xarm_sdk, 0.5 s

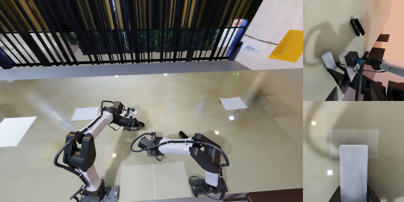R 218 -11 21, 31 0 -95, 2 -100 1, 31. L 313 79 182, -14 -85 -50, -13 -49 86, 43. Camera -79 22 861, 67 -4 -74, -6 -100 0
right.set_servo_cartesian([217.6, -10.8, 21.0, 179.5, -18.1, 1.1])
right.set_gripper_position(290)
left.set_servo_cartesian([313.4, 79.3, 182.0, 120.1, -2.7, -10.7])
left.set_gripper_position(400)

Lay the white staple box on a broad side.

right.set_servo_cartesian([219.0, -9.4, 16.3, 179.9, -18.5, 0.9])
right.set_gripper_position(226)
left.set_servo_cartesian([313.4, 79.2, 181.9, 120.2, -2.6, -10.7])
left.set_gripper_position(410)
